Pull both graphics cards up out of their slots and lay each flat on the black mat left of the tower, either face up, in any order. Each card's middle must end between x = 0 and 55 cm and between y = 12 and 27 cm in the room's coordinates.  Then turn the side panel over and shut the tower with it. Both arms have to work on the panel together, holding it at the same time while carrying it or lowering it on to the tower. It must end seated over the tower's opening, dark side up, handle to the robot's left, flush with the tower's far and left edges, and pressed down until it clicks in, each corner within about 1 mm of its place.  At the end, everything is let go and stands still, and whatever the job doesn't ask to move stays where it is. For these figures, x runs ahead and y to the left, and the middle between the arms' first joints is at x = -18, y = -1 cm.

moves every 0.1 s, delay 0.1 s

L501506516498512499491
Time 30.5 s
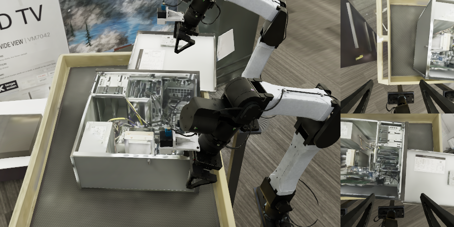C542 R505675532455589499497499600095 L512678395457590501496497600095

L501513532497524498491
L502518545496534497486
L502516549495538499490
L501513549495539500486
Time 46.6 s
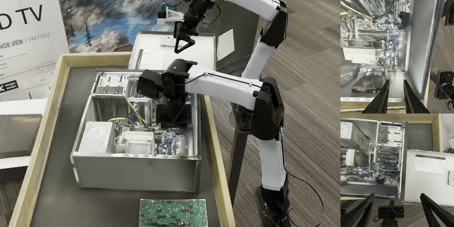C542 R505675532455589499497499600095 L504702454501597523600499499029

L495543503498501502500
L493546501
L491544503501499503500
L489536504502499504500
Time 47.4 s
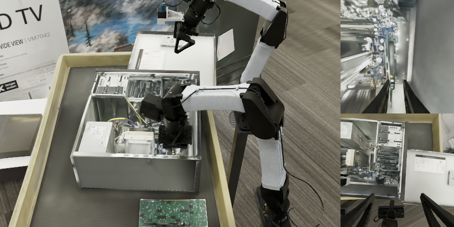C542 R505675532455589499497499600095 L507726454504598519600496495029

L492524503
L492523503
L492523503
L492523503
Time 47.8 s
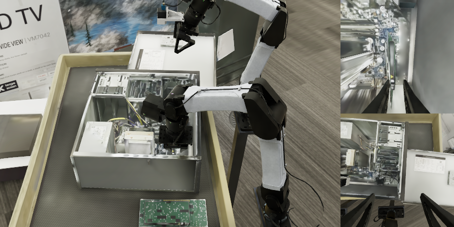C542 R505675532455589499497499600095 L506726454502598520600499495029

L492523503
L493523503
L493523503
L494510502
L495497501
L494498502
L492499503
L494501502
L494499502
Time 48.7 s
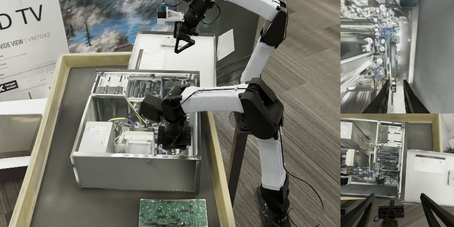C542 R505675532455589499497499600095 L506727455504598519600497495029

L495501502
L495504501
L497506501
L499508500
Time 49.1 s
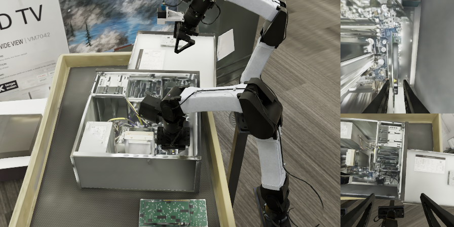C542 R505675532455589499497499600095 L505728455503598520600498495029

L498508500
L498508500
L498508500
L498505500
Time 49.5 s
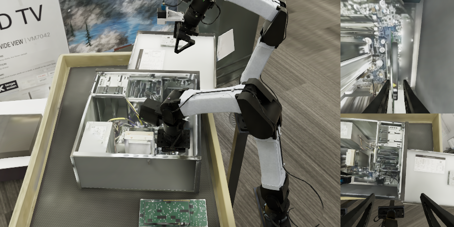C542 R505675532455589499497499600095 L505731455503598519600498495029

L498502500
L498500500
L498499500
hold
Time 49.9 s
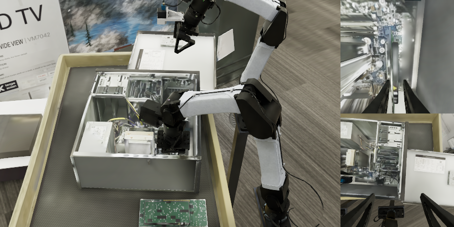C542 R505675532455589499497499600095 L505732455503598520600498495029

hold
L498499500500499500471
L498499500500499500471
L499492503500500500488
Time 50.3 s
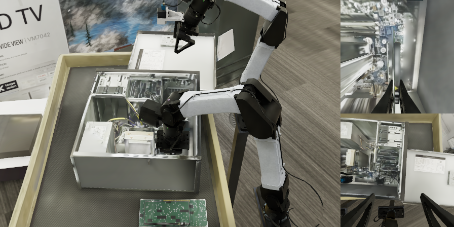C542 R505675532455589499497499600095 L504732455501598520600499496013

L500484506500501500488
L500475509500501500488
L500467511
L500451514
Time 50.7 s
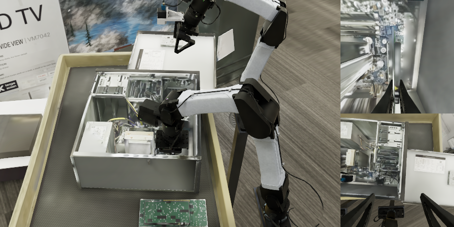C542 R505675532455589499497499600095 L504732456503598518600497496013

L500435516503501502490
L500413517507499506490
L500392517512497511490
L500379515517494516490
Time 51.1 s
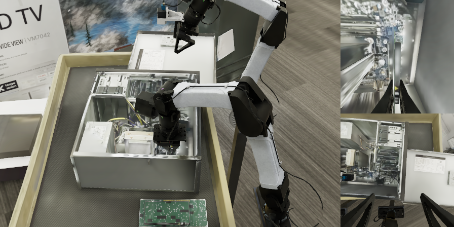C542 R505675532455589499497499600095 L502723458504599513600496496013

L508393506516491514490
L504429485512482505490
L493454471511474500490
L478474455511466497490
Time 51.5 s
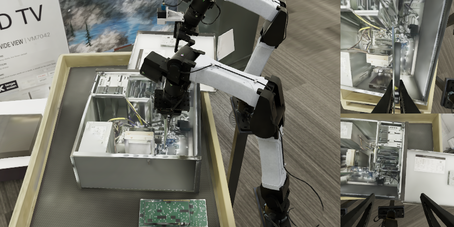C542 R505675532455589499497499600095 L500695461487596526599513503013

L468482447511462498490
L463484448512461500490
L461485451513461501490
L457486454513461501490
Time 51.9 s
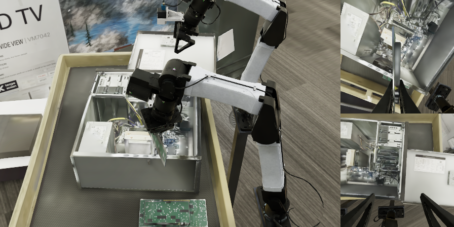C542 R505675532455589499497499600095 L491692442483595525591506540013

L452489454513460501490
L451491453512460501490
L452492452512460501490
L453497454512460502490
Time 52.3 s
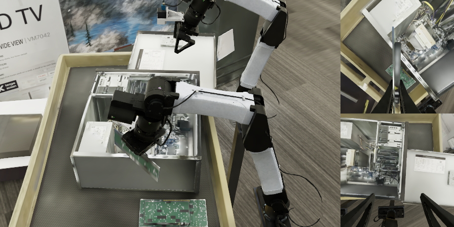C542 R505675532455589499497499600095 L477693422475594522563499578013

L455504457512460502490
L460522471517467496490
L460536483522474493490
L460553495527479491490
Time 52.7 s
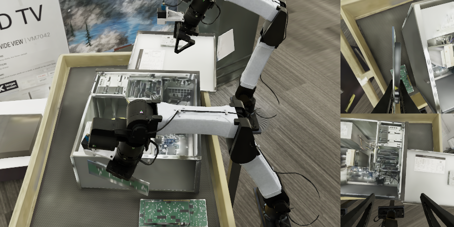C542 R505675532455589499497499600095 L466700407473594521529487595013

L462564502530482490490
L464562507531483491490
L466559509531484491490
L472544508523489497490
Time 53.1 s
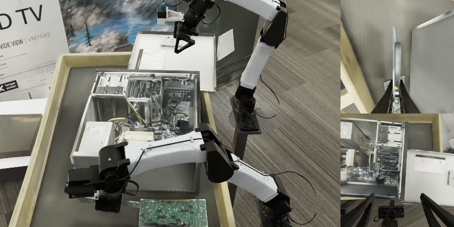C542 R505675532455589499497499600095 L458723405482591537508464593013

L477529507515493503490
L484509507509496507514
L489505505505498505500
L494501501502498503521
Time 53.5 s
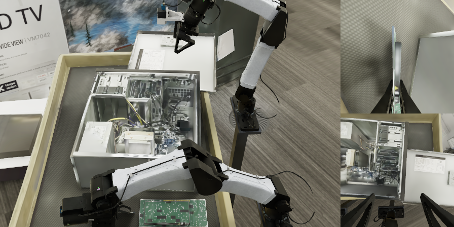C542 R505675532455589499497499600095 L452740406483584551497447585019

L493494501502499504511
L494498493498499503506
L496502486494499503500
L496511482487500502500
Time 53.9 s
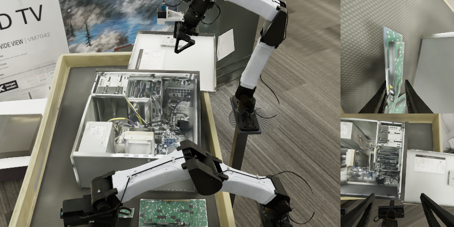C542 R505675532455589499497499600095 L452741406482584551497448585035

L497519479482500502500
L497514484485500503500
L496507489490501503500
L500500500500500500500
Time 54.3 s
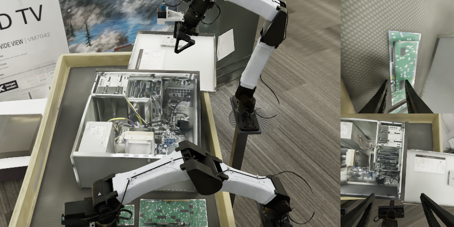C542 R505675532455589499497499600095 L453746402483589541495457590035

L500500500
hold
hold
R505506510495505501495 L502480502
R510512521490509503495 L503460502501499501500
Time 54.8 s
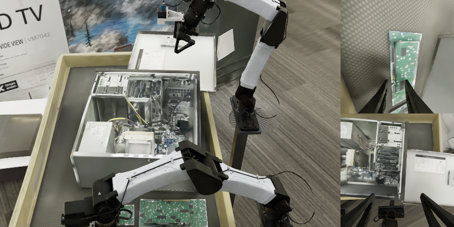C542 R505675532455589499497499600094 L453746402483590540495458591035

R520524538481517507488 L512437501501492507506
R525528546474522512491 L521421501502484513506
R526531548470523518486 L528407502502478519509
R521530545470522523491 L518397497501475526506
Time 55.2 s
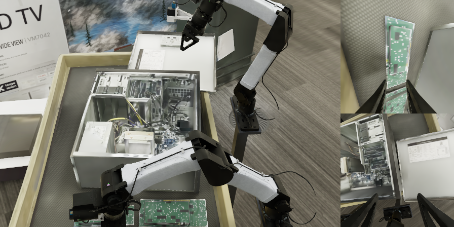C542 R513683545454589496520514597081 L459739403484590541490458590040

R519528543471521528486 L512402495501473529508
R519524543473521531490 L513412494502472527506
R522520544475522533486 L511431499512476520500
R524519545477522534491 L506442503522480516500
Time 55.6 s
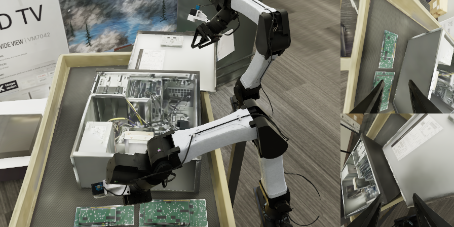C542 R525697563436577490547548574064 L470711404456583534479454586051

R529519544478523534488 L505449507531486513500
R532519543479525534492 L510452512536490511500
R536521541479526534500 L516446517538495511500
R539524539478527533500 L521437520538498513500
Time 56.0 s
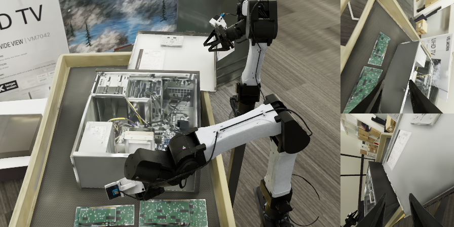C542 R540709582414551498547581536048 L475698405441568544468430564051

R536524533481524530500 L527433522538501512500
R531522526482522527500 L532433522539503511500
R521513517486517521500 L539435523539507509500
R516508513489513517500 L545437522539510508500
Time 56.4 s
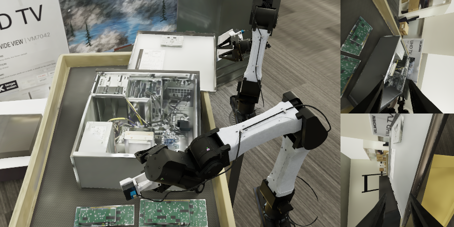C542 R553722592405530512530595505048 L483685410435544563471410533051

R508499508494509512500 L542444520533512507500
R504494505496506509500 L539452518526513507500
R500490503498504506500 L526464513516510507500
R500490502498503506500 L517475509509507506500
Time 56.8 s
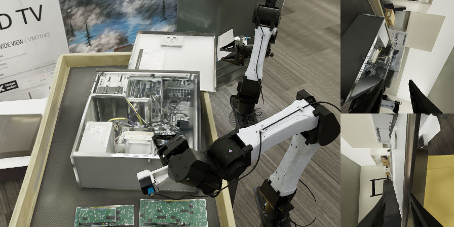C542 R555725595404523518523597498048 L493674414438521576474404506051

R500491501497503505500 L510482505504505506500
R500491501497502505500 L507485503502503506500
R500493501497502504500 L506487502500502506500
R500495501498501503500 L505488502499502506500
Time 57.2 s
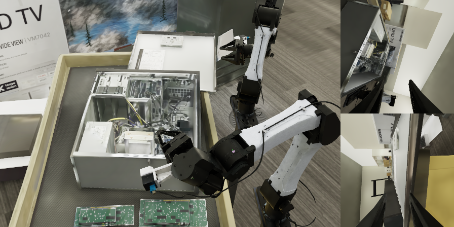C542 R555723595404520519520598497048 L496670415442514580475403498051

L505490502499501505500
L503492501499501504500
L501495500
hold
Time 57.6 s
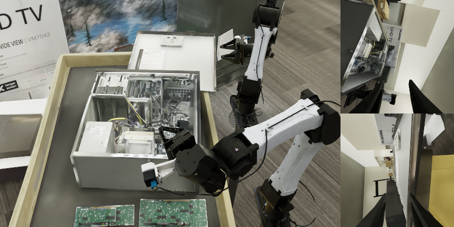C542 R555722595404518520518598495048 L497667416442512581479402499051

hold
hold
R500507500
R499513501
R499518502
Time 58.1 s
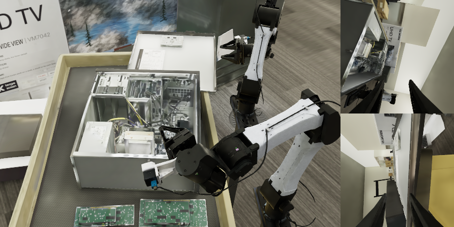C542 R555723595404518519518598495048 L497667416442511581479402499051

R498521502
R497521501
R495521500
R492518499500500500495
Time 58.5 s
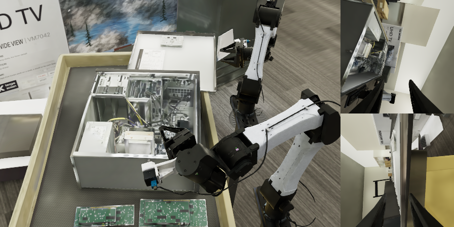C542 R556728596404519520518598495048 L497667416442511581480402499051

R490516499500500500495
R485512499
R483509500
R481505501
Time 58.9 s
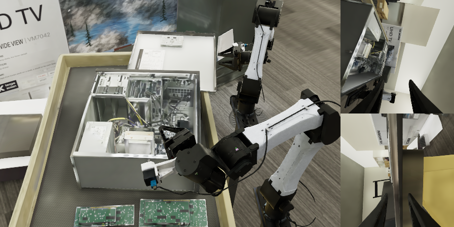C542 R553733596404519519518598494043 L497667416442511581480402499051

R482500504
R483496506504501500500
R483496507504501501500
R489497507504501501500
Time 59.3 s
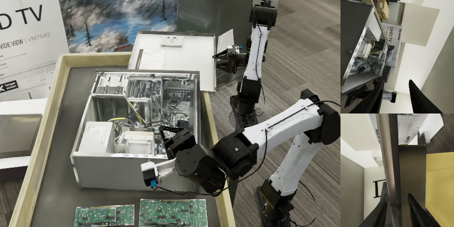C542 R548735595404519519518598492043 L497667416442511581480402499051

R489496507504501501500
R490495507505501501500
R488494504505501501500
R491493506505500500500
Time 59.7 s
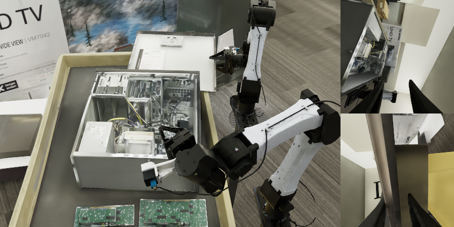C542 R545736595404519520517598490043 L497667416442511581479402499051

R492492507506500500500
R492492507506500500500
R490493504506500500500
R490493503506500500500
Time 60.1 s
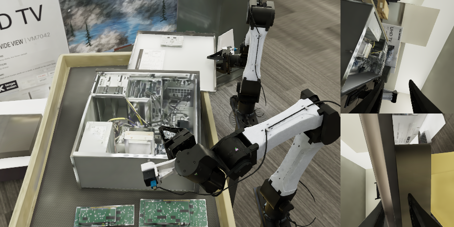C542 R542736596404518520516598490043 L497667416442511581479402499051

R493492505507500500500
R496491506507500499500
R497491505507500499460
R497492503507500499460
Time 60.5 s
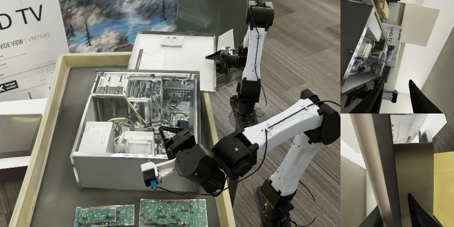C542 R540736596403516520515598490032 L497667416442512581479402499051

R498495502505500498479
R499502501501501497484
R499502501501501497484
R499502501500501497484
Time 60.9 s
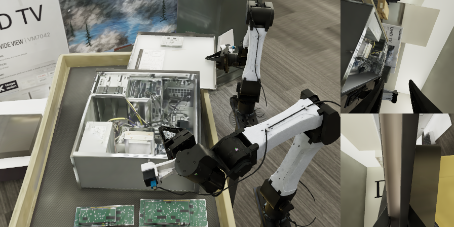C542 R540734596403514520513599495017 L497667416442512581479402499051

R499502501500501497490
R499502501501501497490
hold
R500502501
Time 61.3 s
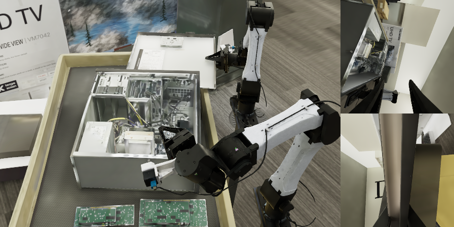C542 R540733596403515520514599493017 L497667416442512581479402499051

R500502502
R500502502
R500502502
R500501502
R501501502
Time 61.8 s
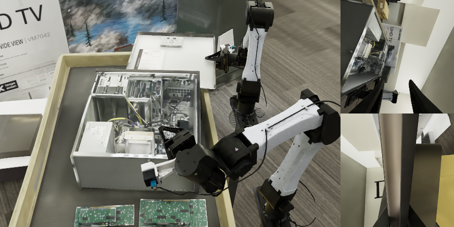C542 R539734596403515520514599494017 L497667416442512581479402499051

R501501501
hold
hold
hold
hold
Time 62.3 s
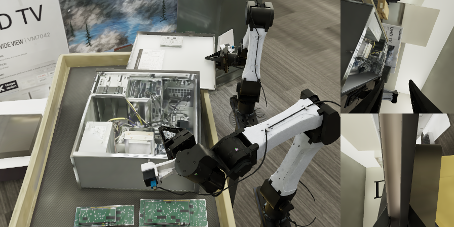C542 R539734596403515520515599495017 L497667416442512581479402499051

hold
hold
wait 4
R501493504
R502484508501502500490
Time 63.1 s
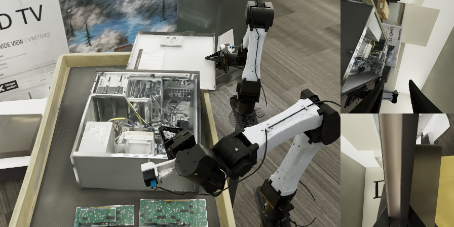C542 R539734596403516520515599495017 L497667416442512581479402499051

R503467514504504500490
R504453519507505501490
R505435522510506504490
R506421522513506507490
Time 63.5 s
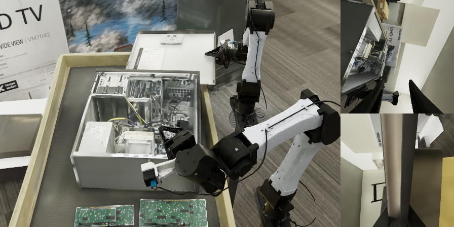C542 R540728599406522526521598493017 L497667416442512581479402499051

R505409516515505511490
R503398509519502513490
R500392498522500514490
R496379489527495516490
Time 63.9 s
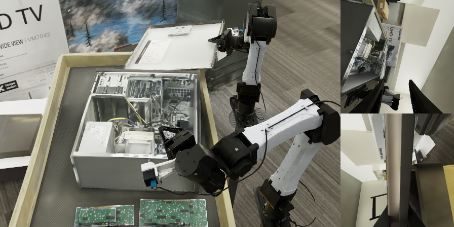C542 R544715606415526546522597487016 L497667416442512581479402499051

R490366475535490517490
R485359464540486516490
R484357454545486515490
R485359447547488513490
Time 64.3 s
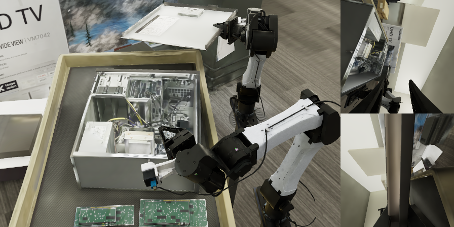C542 R547696607422513561507599487016 L497667416442512581479402499051

R488362442549491513490
R492363438550495513490
R495363435554499514490
R499363431556503516490
